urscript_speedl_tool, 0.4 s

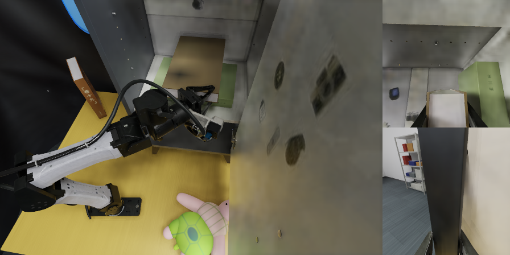R 147 346 16, -90 0 -44, -44 0 90, 28. L 47 411 382, 79 2 61, 0 100 -4, 37. Camera 834, -1 84 55, 100 2 0

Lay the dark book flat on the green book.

speedl(in_tool([0.000, 0.000, 0.000, 0.00, 0.00, 0.00]), a=5) # right
rq_move(255) # right
speedl(in_tool([-0.002, 0.047, 0.003, -0.02, 0.01, -0.01]), a=5) # left
rq_move(168) # left
